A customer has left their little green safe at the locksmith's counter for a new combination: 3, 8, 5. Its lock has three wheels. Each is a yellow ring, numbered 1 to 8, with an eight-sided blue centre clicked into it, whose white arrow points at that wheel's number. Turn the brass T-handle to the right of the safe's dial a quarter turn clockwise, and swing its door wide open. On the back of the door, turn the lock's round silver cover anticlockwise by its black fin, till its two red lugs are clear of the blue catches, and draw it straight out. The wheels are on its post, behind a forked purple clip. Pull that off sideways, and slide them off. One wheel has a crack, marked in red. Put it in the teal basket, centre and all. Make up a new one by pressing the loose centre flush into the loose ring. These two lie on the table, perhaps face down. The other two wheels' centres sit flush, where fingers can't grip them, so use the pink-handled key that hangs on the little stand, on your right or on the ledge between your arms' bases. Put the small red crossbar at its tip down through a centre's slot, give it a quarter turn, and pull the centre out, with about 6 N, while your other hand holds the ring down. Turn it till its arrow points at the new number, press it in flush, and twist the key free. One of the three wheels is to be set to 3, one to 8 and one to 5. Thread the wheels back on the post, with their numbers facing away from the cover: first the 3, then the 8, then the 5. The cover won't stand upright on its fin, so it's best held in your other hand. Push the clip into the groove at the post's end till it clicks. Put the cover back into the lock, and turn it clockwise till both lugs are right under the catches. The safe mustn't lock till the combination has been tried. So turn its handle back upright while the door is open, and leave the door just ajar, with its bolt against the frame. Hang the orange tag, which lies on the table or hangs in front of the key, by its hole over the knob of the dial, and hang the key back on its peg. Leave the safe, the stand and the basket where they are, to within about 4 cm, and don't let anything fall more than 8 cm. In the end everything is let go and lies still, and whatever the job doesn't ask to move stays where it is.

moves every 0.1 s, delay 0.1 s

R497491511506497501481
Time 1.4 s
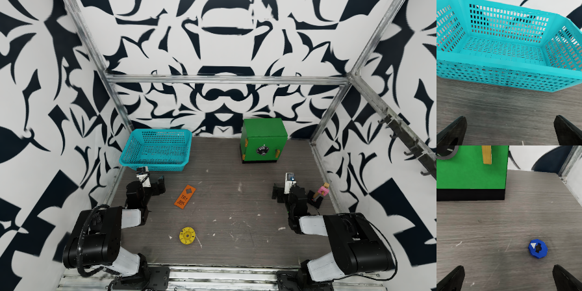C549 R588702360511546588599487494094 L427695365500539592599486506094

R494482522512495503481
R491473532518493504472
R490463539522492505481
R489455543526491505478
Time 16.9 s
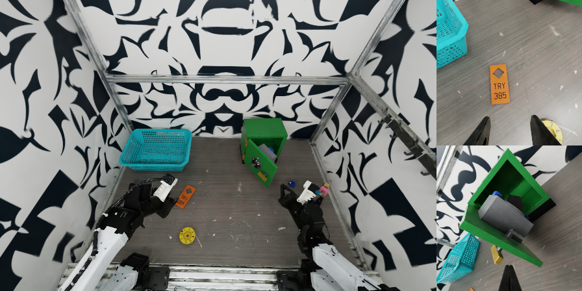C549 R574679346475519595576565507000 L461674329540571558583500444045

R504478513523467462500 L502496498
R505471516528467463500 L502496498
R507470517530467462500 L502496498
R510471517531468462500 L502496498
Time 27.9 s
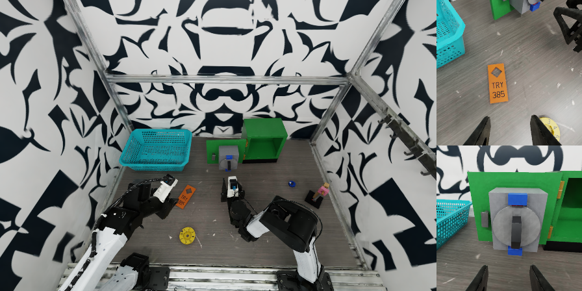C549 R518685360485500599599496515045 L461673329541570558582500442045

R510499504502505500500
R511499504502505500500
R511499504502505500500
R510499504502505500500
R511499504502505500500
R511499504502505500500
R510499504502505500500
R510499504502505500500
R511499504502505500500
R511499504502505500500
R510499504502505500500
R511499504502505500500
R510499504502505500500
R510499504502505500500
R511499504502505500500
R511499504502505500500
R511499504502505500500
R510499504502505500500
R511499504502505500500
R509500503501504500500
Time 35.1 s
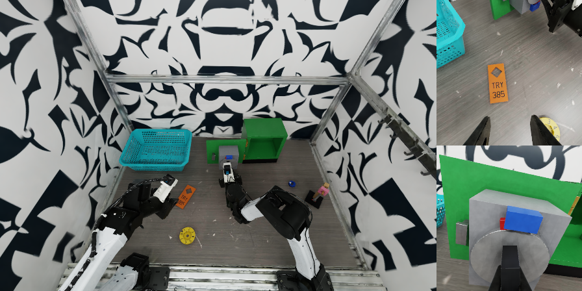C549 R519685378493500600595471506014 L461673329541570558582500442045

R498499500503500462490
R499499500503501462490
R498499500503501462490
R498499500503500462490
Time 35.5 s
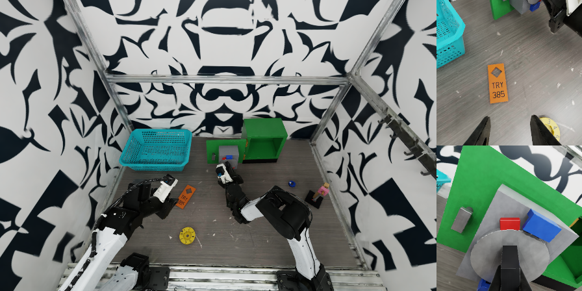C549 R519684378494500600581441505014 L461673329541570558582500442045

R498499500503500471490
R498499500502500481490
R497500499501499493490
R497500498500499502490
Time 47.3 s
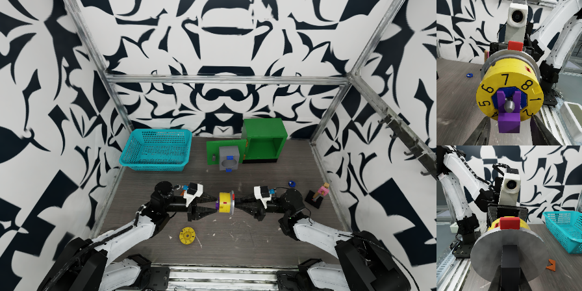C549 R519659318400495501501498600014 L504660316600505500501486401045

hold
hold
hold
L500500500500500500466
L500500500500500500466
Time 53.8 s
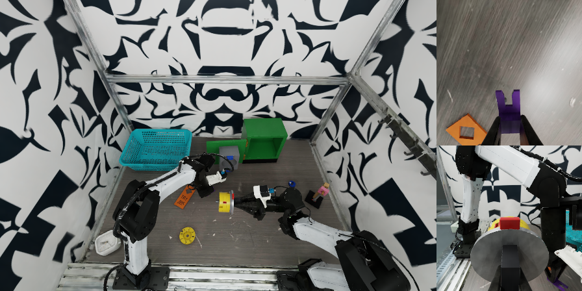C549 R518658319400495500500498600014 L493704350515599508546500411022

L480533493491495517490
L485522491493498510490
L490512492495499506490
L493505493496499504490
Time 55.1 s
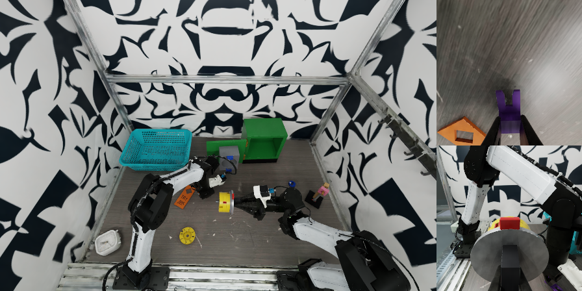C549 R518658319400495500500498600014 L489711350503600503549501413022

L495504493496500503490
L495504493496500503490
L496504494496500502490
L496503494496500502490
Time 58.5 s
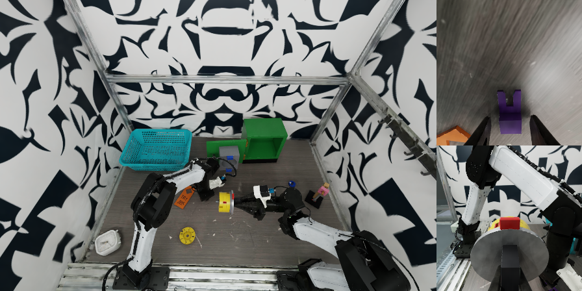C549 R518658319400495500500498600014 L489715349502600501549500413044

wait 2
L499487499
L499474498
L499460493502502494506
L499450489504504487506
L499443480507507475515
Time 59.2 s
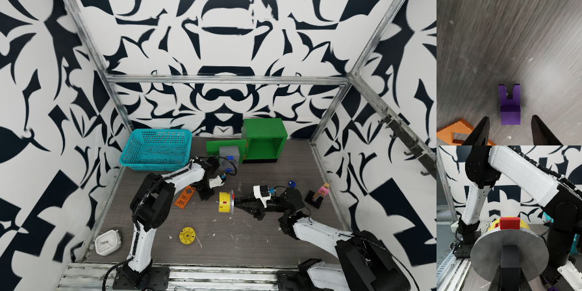C549 R518658319400495500500498600014 L489709349504600503549501413049

L502443473509511466512
L504447471510513460517
L511448474512515456511
L516447476514516454517
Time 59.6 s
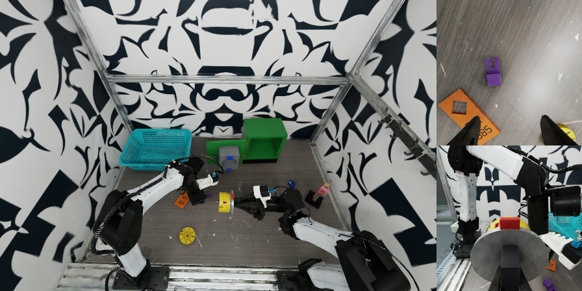C549 R518658319400495500500498600014 L485693338535593509542492410071

L518445475515517452512
L518442474516518452517
L518439473517519451511
L516437471517519451506
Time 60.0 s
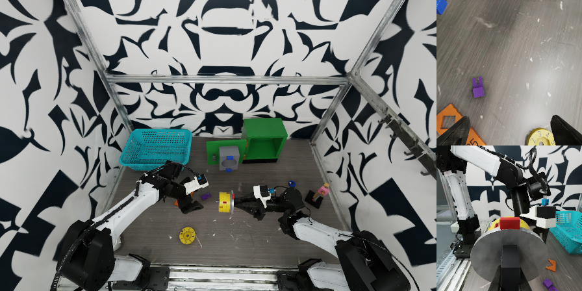C549 R518658319400495500500498600014 L486680331571569512529487405092

L514436469517519451500
L513436469518519451500
L512435468519519450500
L516444474516516461500
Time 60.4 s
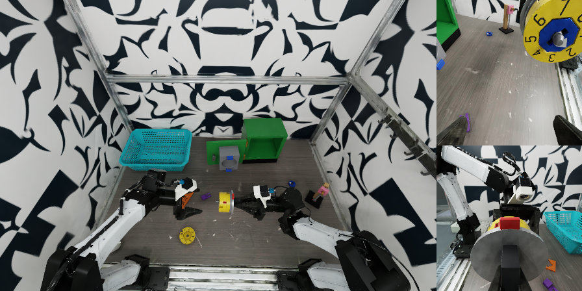C549 R518658319400495500500498600014 L489667322595530509513489401093

L519451480514513472500
L525459488512510482500
L528470491510507489500
L519480495507504493500
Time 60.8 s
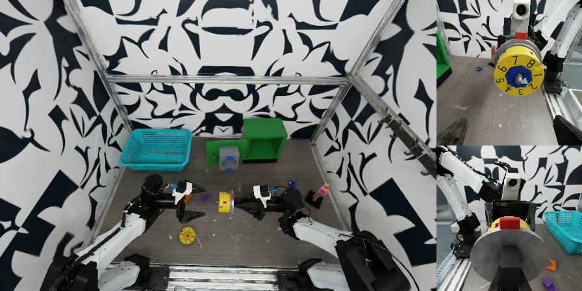C549 R518658319400495500500498600014 L496658318600508500501495400093

L508490500505500496500
L501494502504499497500
L500496501503499498500
L499498500503499498500
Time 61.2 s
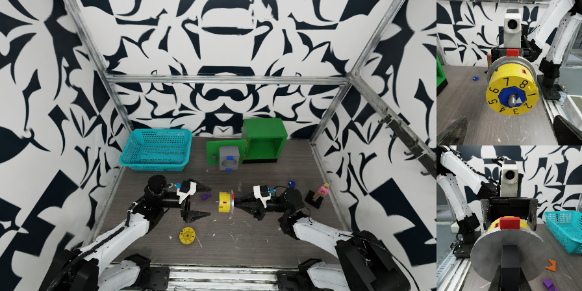C549 R518658319400495500500498600014 L498656318600506499500497400093

L499498499
hold
L499498499
L499498499
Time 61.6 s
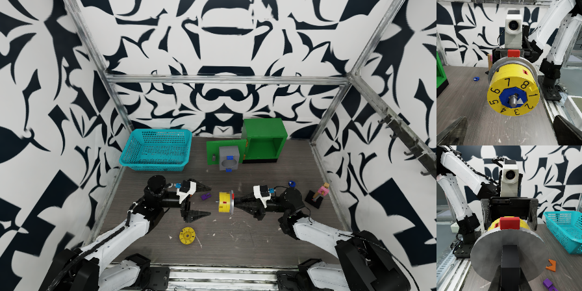C549 R518658319400495500500498600014 L498656318600505500500497400093

L499498499
hold
hold
hold
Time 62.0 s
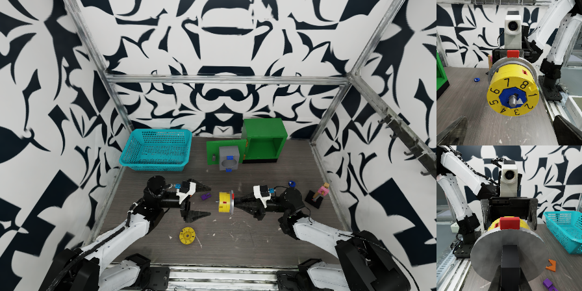C549 R518658319400495500500498600014 L498656318600505500500498400093

hold
hold
L506497498
L512495497
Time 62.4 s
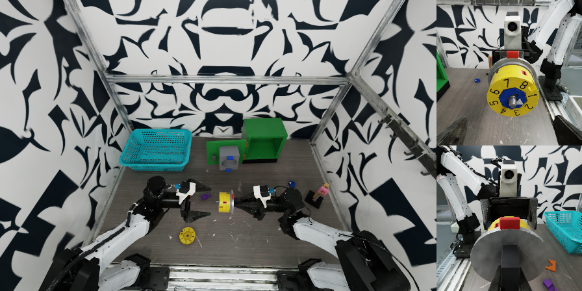C549 R518658319400495500500498600014 L498656318600504500501499400093

L511495498
L507495500
L502495503
L505495503
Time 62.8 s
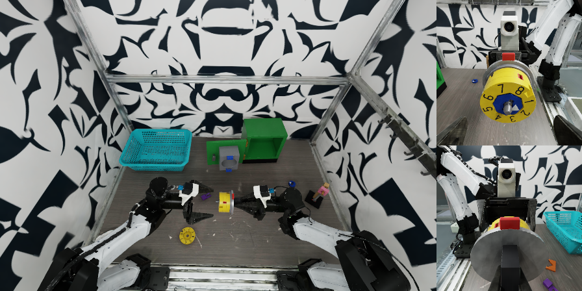C549 R518658319400495500500498600014 L501656317600505500500498400093

L508495502
L511495502
L511496503
L512497504
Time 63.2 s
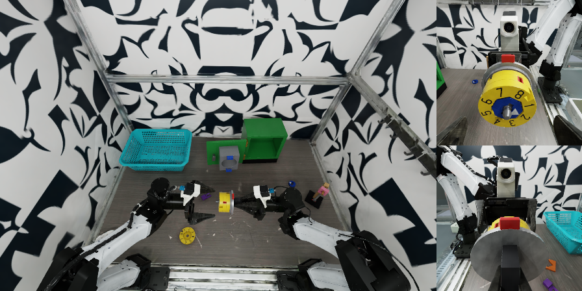C549 R518658319400495500500498600014 L503656316600505499499498400093

L512496505
L509494505
L509493506
L510493506
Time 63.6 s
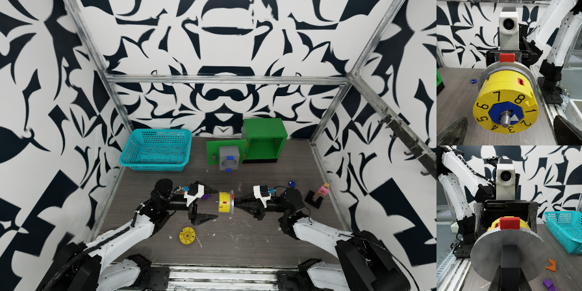C549 R518658319400495500500498600014 L505656316600505500500498400093

L509493505
L507494505
L504493505
L504492504
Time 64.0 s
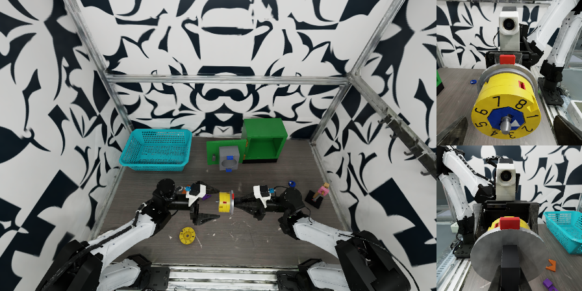C549 R518658319400495500500498600014 L506657316600505500500498400093

L504493504
L504493504
L504493503
L504493503
L504493503
L504493503
L504493503
L503494503
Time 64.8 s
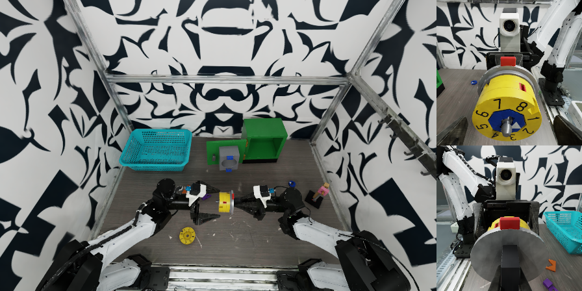C549 R518658319400495500500498600014 L507656316600505500500499400093

L502496503
L502497503
L502497503
L502497503
L502496503
L502496503
L502497502
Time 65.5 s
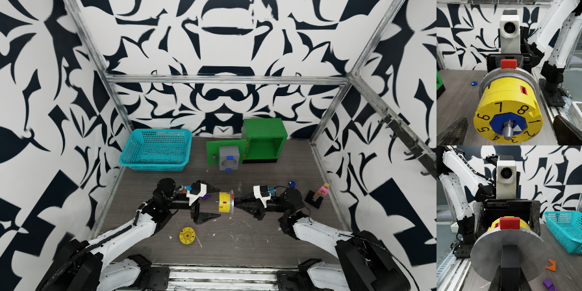C549 R518658319400495500500498600014 L507655317600505500500499400093

L501498501
L501499501
L501499501
L501499501
L501499501
L501499501
L501498501
L501498501
hold
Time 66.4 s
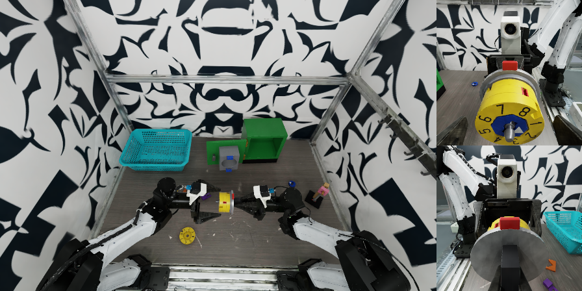C549 R518658319400495500500498600014 L507655317600504500500499400093

hold
hold
L501500500500501500470
L501500500500501500470
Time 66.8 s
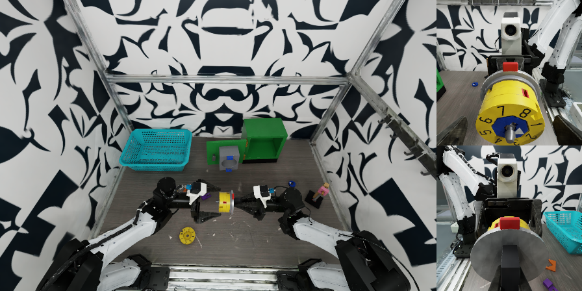C549 R518658319400495500500498600014 L507655317600504500500499400080

L500500500500500500483
L500500500500500500495
hold
hold
L500500500500500500506
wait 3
R513501501 L488499499
R525501501 L475498499
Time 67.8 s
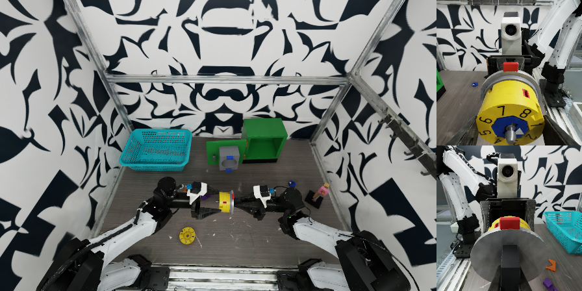C549 R518658319400495500500498600014 L507655317600504500500499400067

R523501500 L477498498
R514501496 L484500495
R503502494 L494504491499503501500
R501502495 L497507491499504501500
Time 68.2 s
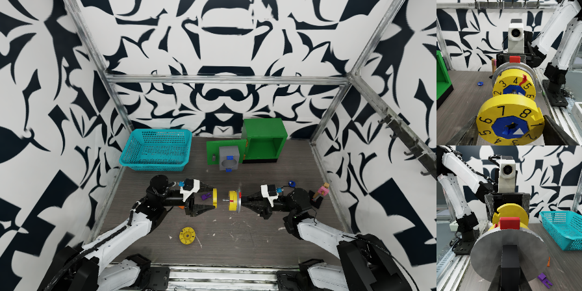C549 R524658319400495501501497600014 L502653319600504502503499400067

R501503498 L497506492499503501500
R501503499 L497505493
R501503499 L497505493
R501503499 L497505494
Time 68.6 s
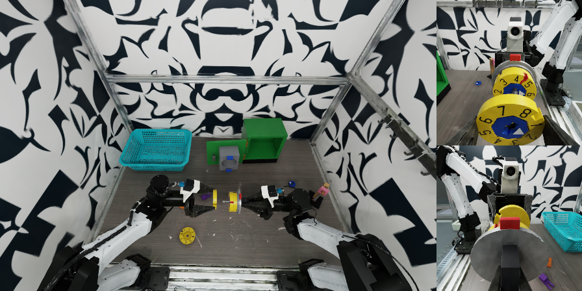C549 R524658319400495500500496600014 L502653319600504502502498400067

R501503500 L498505494
R501503500 L498505494
R501503499 L498505494
R501503500 L497504494
R501503500 L497505494
R501503500 L498505494
R501503500 L498504495
R501503500 L498504495
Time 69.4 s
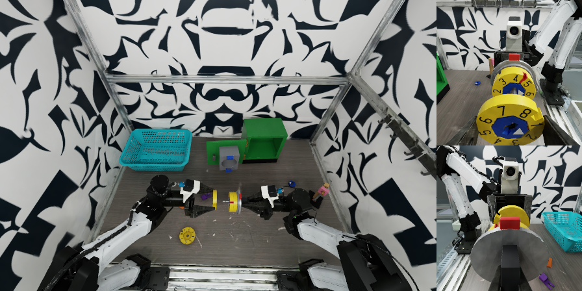C549 R524658319400495500500496600014 L502653318600504501501499400067

R501503499 L497504495
R500503499 L498504495
L498504495
L498504495
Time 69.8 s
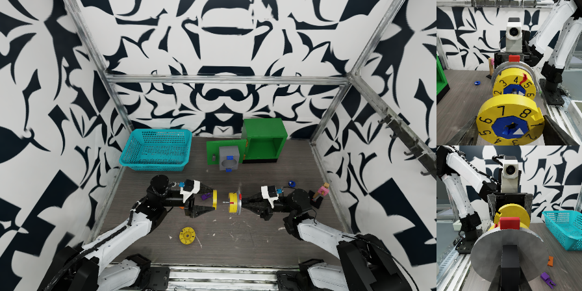C549 R524658319400495500500498600014 L502653318600504501501499400067

L498504495
L498504495
L498504495
L498503496
L498503496
L498502496
L498502496
L498502496
L498502497
L498503497
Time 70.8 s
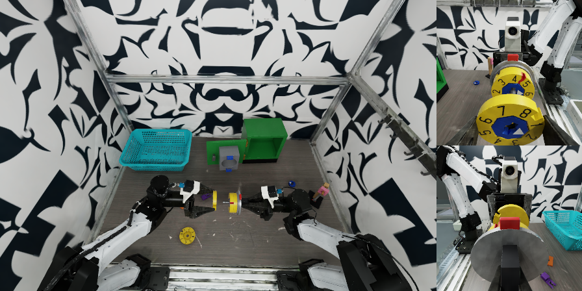C549 R524659318400495500500498600014 L502654318600504500500498400067

L499502498
L499502498
L499502498
R521499506500511500490 L495509498502501506500
R542498512500522500490 L492516498504502512500
R558495516500531500490 L506529498507505523500
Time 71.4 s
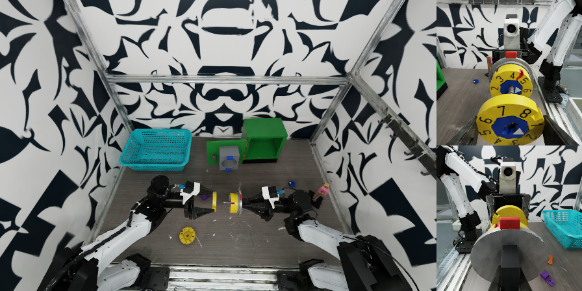C549 R530659319400495508508498600014 L501656317600509499500499400067

R561493518501534500490 L522537498510507531500
R560497519498533500490 L533550497511508538500
R561503520495534501490 L534564497510507543500
R562505521494533501490 L530568500511505546500
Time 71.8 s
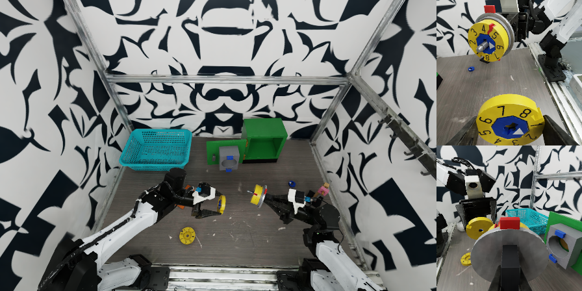C549 R551655324411493544545492589014 L511665316592537492488509401067

R562504519494533502490 L528564503513504546500
R563503519494533502490 L527560504515504545500
R562503518495533503490 L525557506516504545500
R563503518495533503490 L524556508516504545500
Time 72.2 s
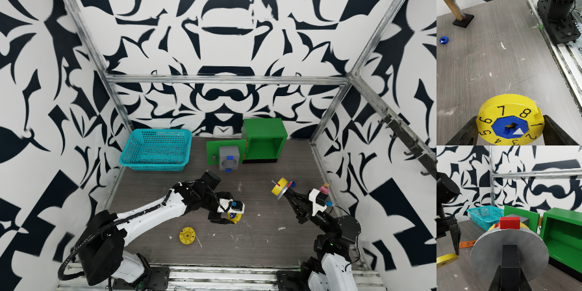C549 R573654329433493574574494567014 L525682314568573492473514405067

R564501518497533502490 L523555508516504545500
R545502513497524502490 L519554508515504545500
R525499508499513500490 L515552507514504545500
R509496504500505499490 L503548507507503540500
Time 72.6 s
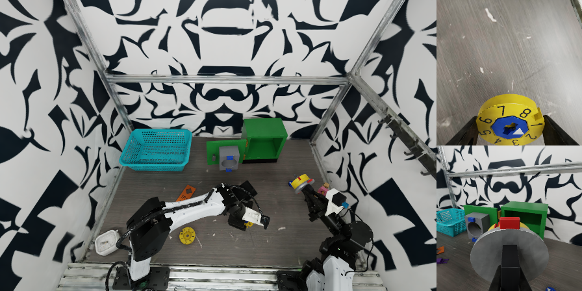C549 R588656332456495590590499544014 L539698315534594501460516410067

R504494503501502498490 L493544507500501535500
R503494502502501498490 L482537505496499528500
R502493502502501497490 L480531504495499523500
R502492502502501497490 L480524500496499517500
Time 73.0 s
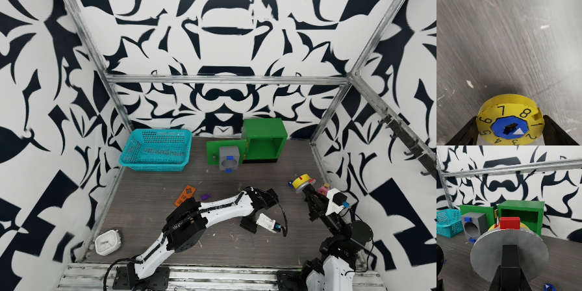C549 R589657332457495590590501543014 L542710317511599502455506411067

R501492501503501497490 L483520500497499512500
R502491501503501497490 L485514499498499509500
R502491501503501497490 L488510500499499507500
R502491501503501497490 L488509501499499506500
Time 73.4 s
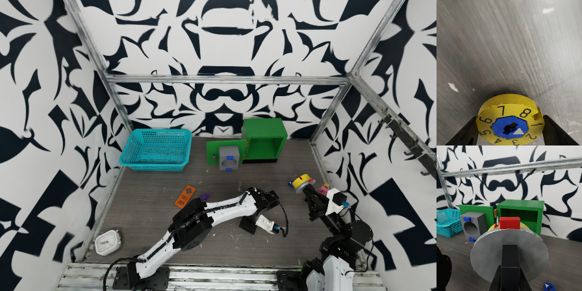C549 R589657332457495590590501543014 L541713317505600500455503411067

R501491501503501497490 L489509501499499506500
R501491501503501497490 L489509501499499506500
R501491501503501497490 L489509500499499506500
R501492501502501497490 L489509501499499506500
R501492501502500497490 L489509501499499506500
R502493501502500497490 L489509500499499506500
R501492501502500497490 L489509500499499506500
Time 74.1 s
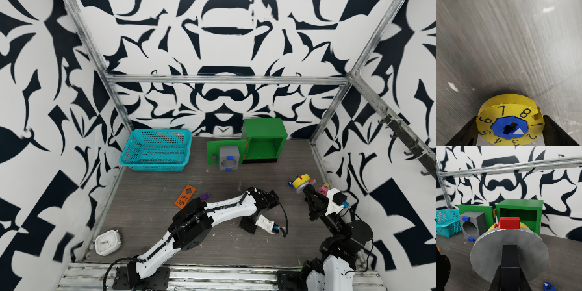C549 R589657333458496591591501542014 L541713317505600500455503411067

R500490501503500497490 L489509501499499506500
R500490501503500497490 L489509501499499506500
R501491501503500497490 L489509500499499506500
R501490501503500497490 L489509501499499506500
R500490500503500497490 L489509501499499506500
R500490500503500497490 L489509500499499506500
R500490501503500497490 L489509500499499506500
R501491501503500498490 L489509501499499506500
R501491501503500497490 L489509501499499506500
R501490500503500497490 L489509501499499506500
R500490500503500497490 L489509500499499506500
R500490500503500497490 L489509500499499506500
R500491501503500497490 L490508500499500506500
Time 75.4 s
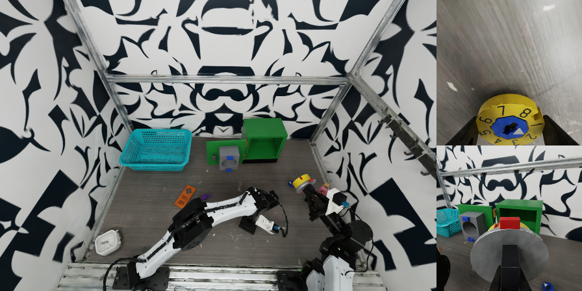C549 R589657333458496591591500542014 L541713317504600500455502411067

R500492501502500498490 L491507500499500505500
R500491501502500498490 L491507500499500505500
R501491501503500497490 L492506500499500504500
R501492501502500498490 L493506500499499504500
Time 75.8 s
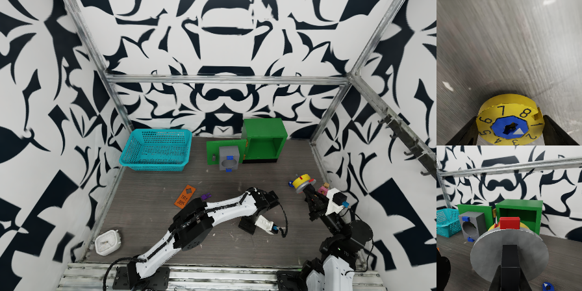C549 R589657333458496591591500542014 L540713317504600500455502411067

R501491501502500498490 L492506500499499504523
R500490500503500497490 L493506500499499504523
R500491500503500497490 L493506500499499504514
R500491501503500497490 L493506500499499504500
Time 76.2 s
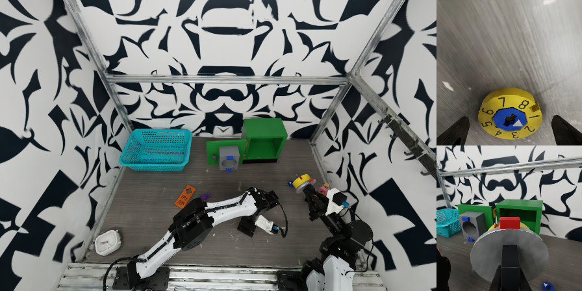C549 R589657333458496591591500542014 L540713317503600500455502411089

R500492501502500498490 L493506500499499504500
R501491501502500498490 L493506500499499504500
R501491501503500497490 L492492500499500504500
R501491501502500498490 L493477500
R500491500503500497490 L489462499498498494500
